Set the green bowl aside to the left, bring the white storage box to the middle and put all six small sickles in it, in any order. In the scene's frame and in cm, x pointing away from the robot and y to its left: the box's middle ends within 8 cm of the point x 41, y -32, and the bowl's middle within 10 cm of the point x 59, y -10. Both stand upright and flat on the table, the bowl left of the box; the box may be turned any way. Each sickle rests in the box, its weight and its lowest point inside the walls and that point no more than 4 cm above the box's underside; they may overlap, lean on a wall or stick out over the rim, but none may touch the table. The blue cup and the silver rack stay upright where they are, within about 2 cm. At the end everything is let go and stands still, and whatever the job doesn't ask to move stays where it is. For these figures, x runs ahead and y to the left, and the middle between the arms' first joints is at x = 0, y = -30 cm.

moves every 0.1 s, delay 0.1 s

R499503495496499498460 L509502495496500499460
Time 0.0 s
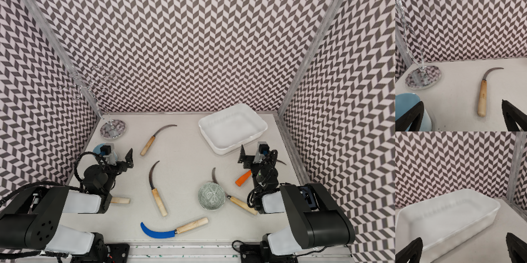C552 R558661355504504600600502496095 L410665356505510599600502494095

R497507489492498495460 L518504490491501497460
R495510482487497492470 L529505483486501496474
R494515477483496490490 L533508478482499495494
R494519481482496491495 L524515481481497496500
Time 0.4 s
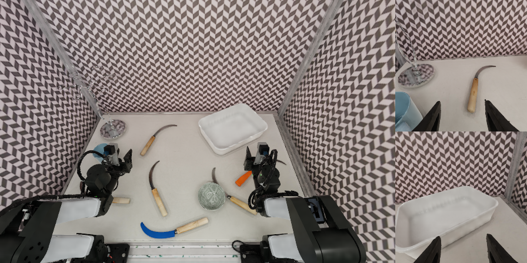C552 R558660352504508600600498496049 L417663353510515598600500490053

R493528480479495490500 L521522482477496496500
R492534477476494489500 L521523481476495496500
R492529480479494491500 L519517483480495496500
R492526479480493491500 L521514481480495496500
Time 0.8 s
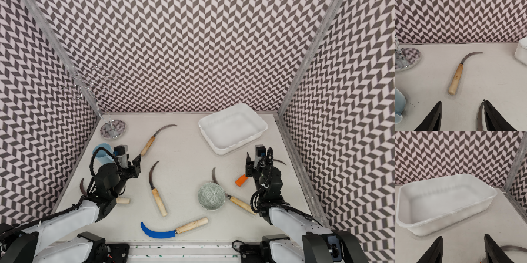C552 R557663346502523597599488501046 L428666347513532594599494489051

R491526478478492490500 L522514479479494496500
R492519481482492492500 L519510481482495497500
R491514481483491492500 L521508480482494497500
R491517478482490492500 L520510478480493497500
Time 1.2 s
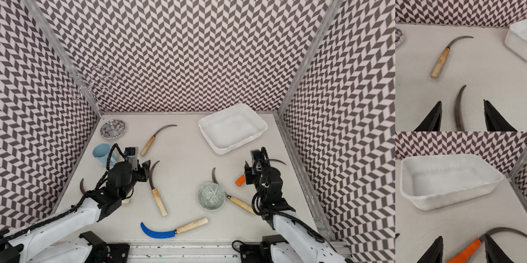C552 R555669340499540592598481509046 L438669342515548587599488490051

R492515481484491493500 L518508481483494497500
R491514479484489493500 L520510479481494497500
R491514477482488492500 L520514477479493498500
R491510480485489494500 L518511480482494499500
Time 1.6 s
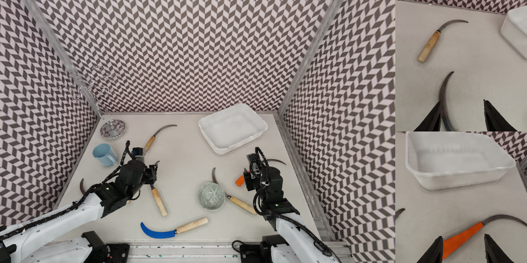C552 R554674333495556583594476522046 L449670335516563576598482494051

R491510479485488494500 L520509479482494498500
R491512476484487494500 L521510476481494499500
R492509479486489495500 L519508479483495499500
R491508478486488495500 L522508478482495499500
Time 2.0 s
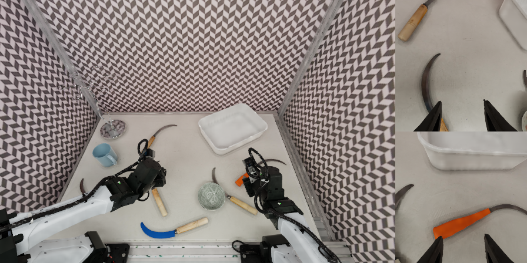C552 R552678327491568572590474535046 L459672330517574565598479499051

R491509476485486496500 L524509475480495498500
R491507479487487497500 L522509477482496498500
R491508477486486497500 L524509474481496498500
R490510475485485497500 L525509473479496498500
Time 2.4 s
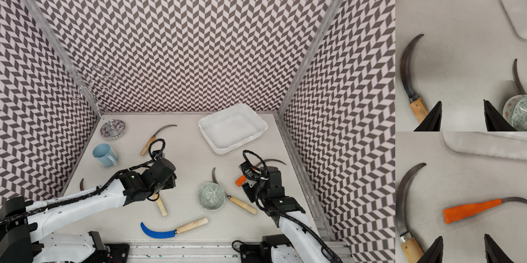C552 R550681321487578562584476548046 L467674325518582554597476505051

R492509479487487498500 L523507476482497499500
R491510477486486498500 L525507474481497499500
R491510475485485499500 L525509471479496499500
R492507479487486500500 L521508475481497500500
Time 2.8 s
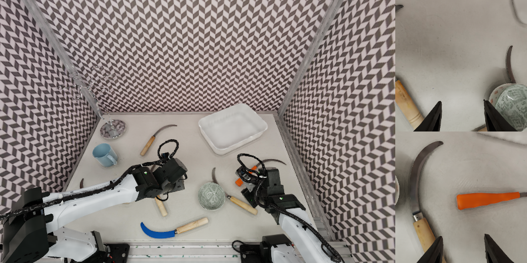C552 R549684316483585550577480560046 L476675320520589542596474510051

R492507477487486500500 L522508474480497500500
R492507477487486501500 L520507474481497501500
R492506478488486501500 L521506474481497501500
R493503483491490502500 L512505478486498501500
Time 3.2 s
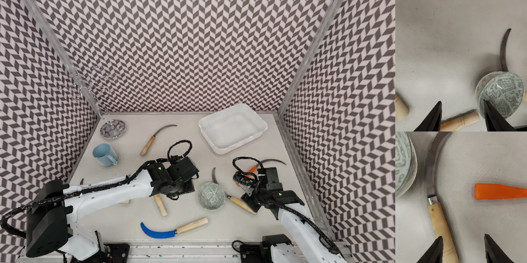C552 R547687309479591535567488573046 L487677314523594525595473516051

R494502485492491502500 L507505480487497502500
R494501487493492502500 L506504483488498502500
R494501488493492503500 L509504484489498503500
R495500489494493503500 L508504485490499503500
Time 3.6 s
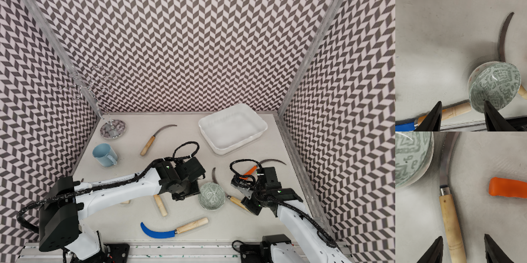C552 R546689306477593528562492578046 L492678311524596517594473521051

R495500490494494503500 L505503485491499503500
R495499490494495503500 L502503486492499503500
R495499491495495503500 L502503487492499503500
R495499491495496503500 L503503488492499503500
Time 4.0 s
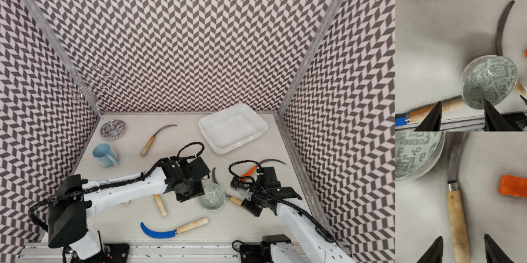C552 R546690304475594523558495582046 L495678309525596512594473523051

R495499491495496503500 L502503488493499503500
R496498492495497502500 L499503490494499503500
R496497494496498502500 L497502491495499504500
R496496496497499502500 L496502492496500504500
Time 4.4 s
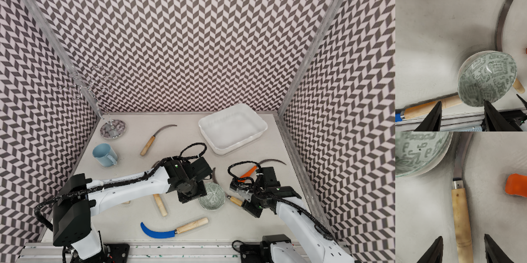C552 R546691303475595520556497583046 L496679307525596509593473524051

R497497496497499503500 L496502493496500504500
R497497496497499503500 L495502493497500504500
R497498496498499502500 L495502493497500504500
R498498497 L495502494497500503500
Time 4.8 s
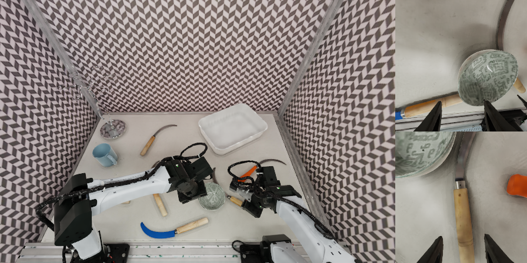C552 R545690302473594519555499583046 L496679307524597507594475524051

R499499498 L496501496
L498501498
hold
hold
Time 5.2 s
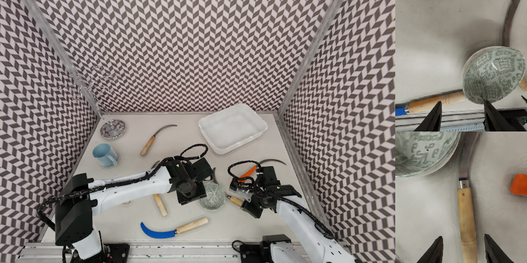C552 R545690302472595517555501584046 L495679305522597505594477525051

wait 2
R498508503 L503510502501500500495
R497515505 L505519502501500500495
R497516505500499500500 L505520502
R497520502 L504522501
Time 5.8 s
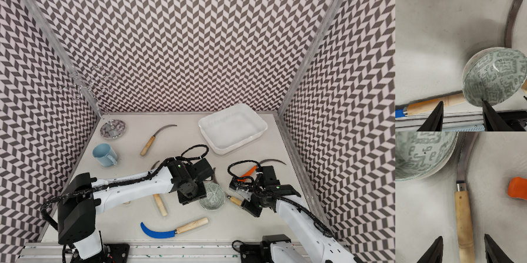C552 R544691303472594519555500584046 L496681306522598505594478525047

R497519502 L503521501
R497519501 L503521501
R497518500 L502520501
R497516500 L502517500
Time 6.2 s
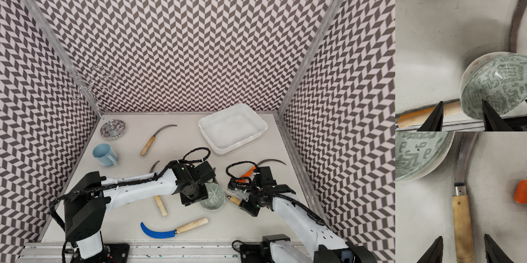C552 R544696304472594518554500584046 L498687306522597505594478525047

R498514500 L501515500
R498514499499500500500 L501514500
R499514499 L499515500
R499514498 L499515499
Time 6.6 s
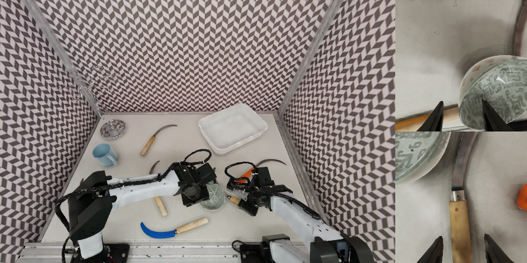C552 R543697305472594518553499585046 L499689306522597505594477525047

R499512497 L498513499
R499509496 L498509499
R499508495 L497507499
R499508494 L496506499
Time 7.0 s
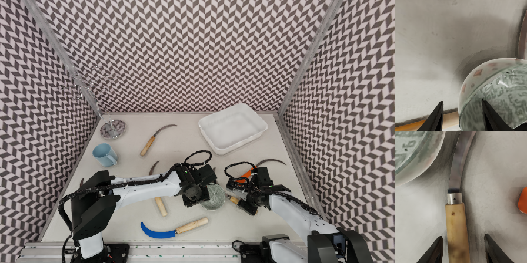C552 R543699306472594519553499585046 L499691307522597505594477525047

R499508493 L496507499
R499508493 L496507499
R500507494 L497505499
R500504497 L498503500
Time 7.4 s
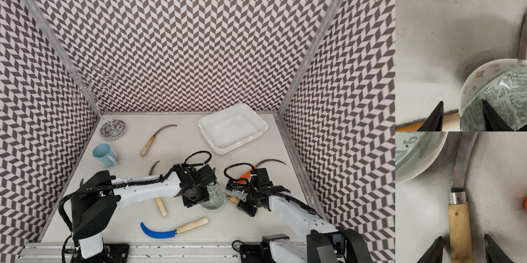C552 R543700305472594518553500585046 L499692306522597505594477525047

L498502500
L498501501
R501501498
R501501498
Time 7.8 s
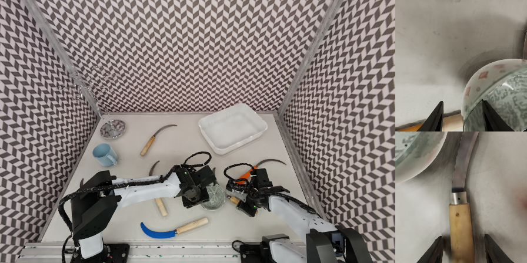C552 R543700305471594518553500585046 L498693306522597506594477525047

R501501498
R501501498
R501501498
R501500498500500499460 L500499500500500500460
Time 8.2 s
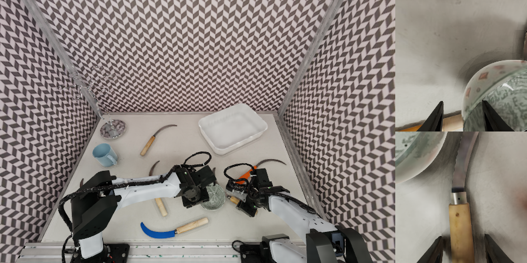C552 R543700305471594518553500585046 L498693306522597506594478525047

R501498498500500499460 L500499500500500500460
R501499498500500499474 L500499500500500500474
R502499499499500499478 L501499500500500499494
R505495502500500499478 L501499500500500499494
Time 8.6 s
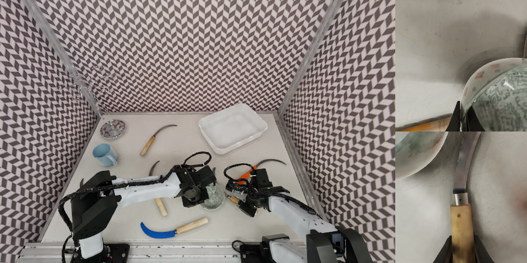C552 R542700305471594518553500585023 L498693306521598506594478525007

R508490505500500499478 L501499500500500499494
R509474508500503499490 L499489503
R509458510500506499490 L497479505500498500494
R507447511501511499490 L489476516500496500494
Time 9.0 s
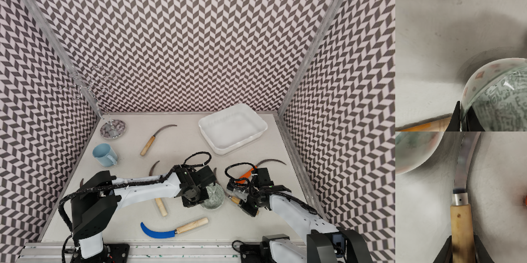C552 R544697305472595516555502584023 L498693306520598506594479525007

R506443509501516499490 L483473527500495499494
R505452504499517499490 L483474534501494497494
R504456507497519499490 L483473538502494495494
R502456513498520499490 L485473537503496494494
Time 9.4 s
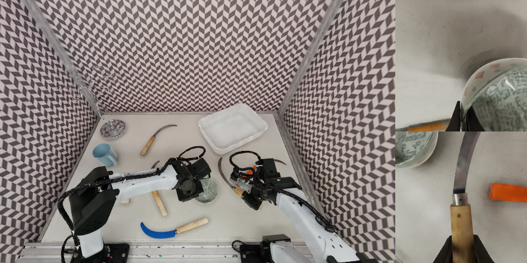C552 R545682308475595521566501575023 L490692314515599505593484533007

R501458517499519499490 L489474532503497493494
R500464528501520500490 L488473535503497493494
R499472535500521500490 L488473537504497493494
R498476537501519500490 L490474535504497493494
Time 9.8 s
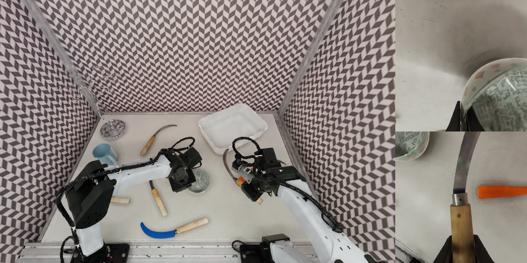C552 R544673314479595522578503563023 L482691324514599506591485539007

R497477544503520500490 L488476536504497493494
R497478548505521500490 L486479536503497494494
R497480548506520500490 L487481534503497494494
R496482552508520500490 L486484536503496495494
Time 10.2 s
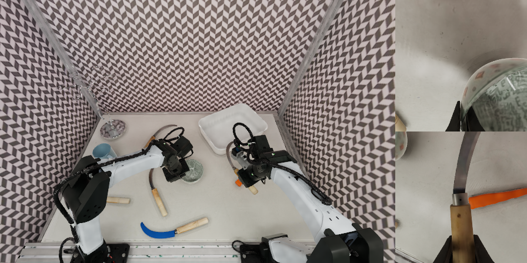C552 R542671324483596522588505548023 L475688335515598509588483545007

R496483555509521501490 L485488536502496495494
R496483554509519501490 L487491533501497496494
R496483556509520501490 L485492535501497496494
R495484558510520502490 L484492536501497496494
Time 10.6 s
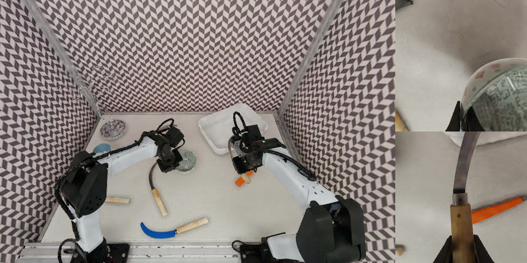C552 R540671336487596524595505532023 L468687345515598510585482550007

R495484555510519502490 L486491534501497496494
R496485556510520502490 L484491536502497496494
R496485557510520502490 L483491536502496496494
R496484555511519501490 L485491533501497496494
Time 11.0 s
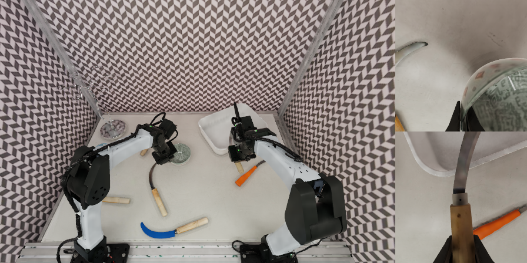C552 R538671348490596527598506517023 L462687354514598511582482555007

R496485556511520502490 L484491535501496496494
R495485557511520502490 L483492536502496496494
R496485555511519502490 L484492533502497496494
R496485556512520502490 L482493534502497496494
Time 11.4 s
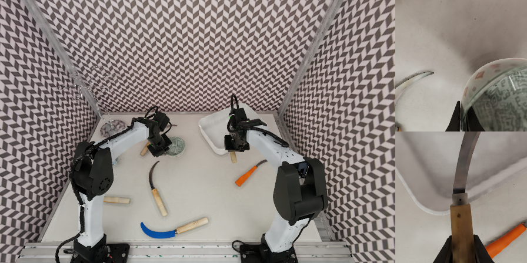C552 R536672361493595531600507500023 L455688364514598512578481560007

R497485556511520502490 L481493535501496496494
R497484555511519502490 L484492533501497496494
R498485555511520502490 L482493534502496496494
R498486550510519502490 L482494532502496496494
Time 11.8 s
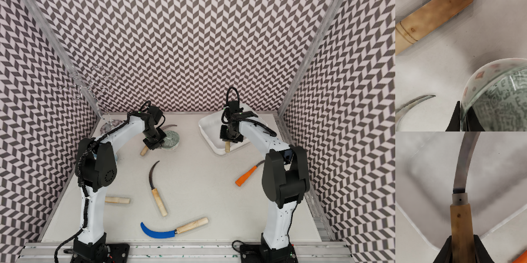C552 R534673375496593536598510483023 L448688375513598513574481564007

R499487547510518502490 L484495530501497496494
R501486535508514501490 L490494522501498497494
R502486529508513500490 L494498515501499497494
R502485527507511500490 L497500509501500497494
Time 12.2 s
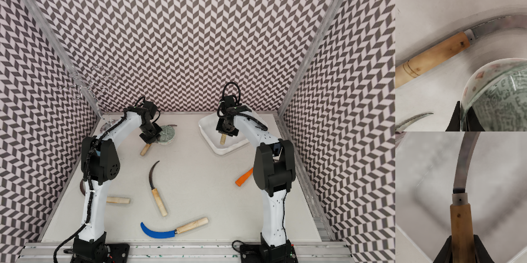C552 R532674386500592540594514468023 L442690383513598514571481568007

R502485529508510500490 L498502509501500497494
R502486527508509500490 L499502511502500496494
R503486523507508499490 L498500513503500496494
R504486521507508499490 L498497514504500496494
